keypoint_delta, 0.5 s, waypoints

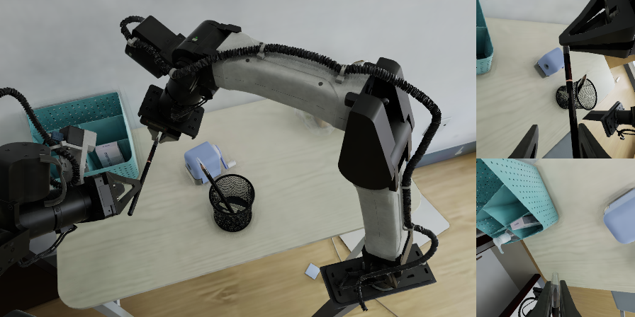R -147 552 401, -45 89 3, 88 45 -16, 9. L -190 550 291, 54 59 60, 80 -58 -15, 40. Camera 740, 0 84 54, 100 0 0

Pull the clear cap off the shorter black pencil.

R494511507517508508505500510 L500500500504497499496503501
